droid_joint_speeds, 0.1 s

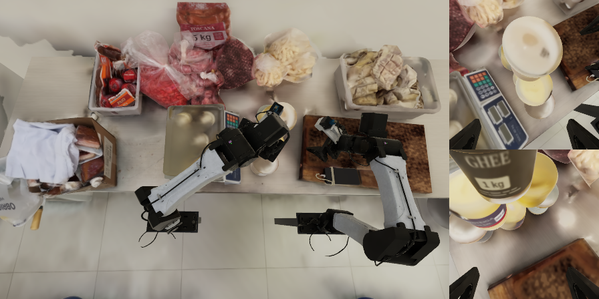R joints -6 74 63 -54 -38 -53, 297 -238 205, 39 58 -72, 82 -57 -1, 94. L joints -57 101 116 -71 -13 -18, 265 -24 315, 49 -34 -80, -57 -82 0, 94. Camera 16 89 954, 30 1 -95, 1 -100 -1

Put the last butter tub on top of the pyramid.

[0.00, 0.00, 0.00, 0.00, 0.00, 0.00, 0.00, 0.00, 0.00, 0.00, 0.00, 0.00, 0.00, 0.00]
